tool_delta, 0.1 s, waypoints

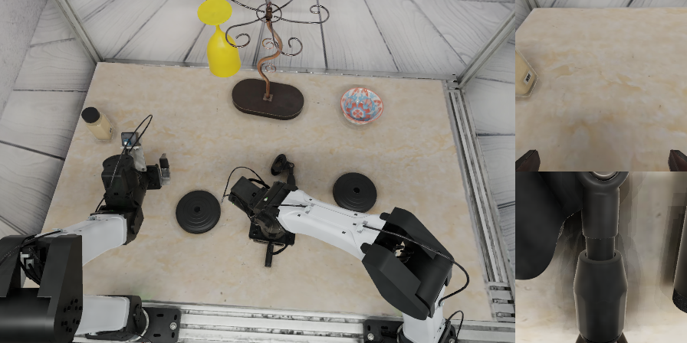R 44 816 196, 1 100 -1, 99 -1 -16, 16. L -280 751 380, -8 51 85, 100 6 7, 96. Camera 829, 1 91 42, 100 -1 0

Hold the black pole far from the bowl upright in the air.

R500500500500500499484
